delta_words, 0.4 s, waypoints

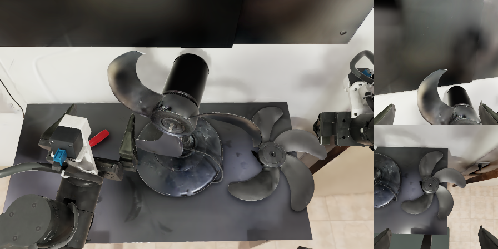R 341 606 290, -2 88 47, 100 0 4, 92. L -125 447 228, 18 -8 98, 98 1 -18, 90. Camera 1018, 2 90 43, 100 -2 0

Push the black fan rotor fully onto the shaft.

done
